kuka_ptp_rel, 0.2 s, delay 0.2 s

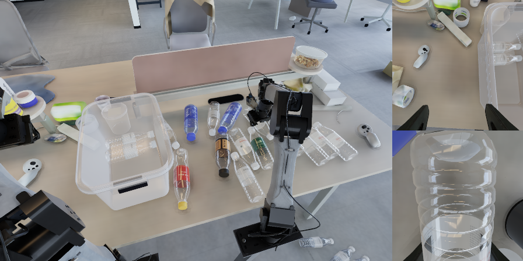R joints -22 133 105 -47 1 -30, 466 -424 24, 23 -12 -97, 11 -98 15, 57. L joints 35 92 116 -85 17 28, 305 387 339, 54 3 -84, 6 -100 0, 70. Camera -115 45 719, 65 -18 -74, -26 -97 0

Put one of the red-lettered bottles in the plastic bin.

R: PTP_REL {A1 5.16, A2 -5.99, A3 1.81, A4 -7.59, A5 4.70, A6 4.85}
R: GRIP(50.2)
L: GRIP(70.0)
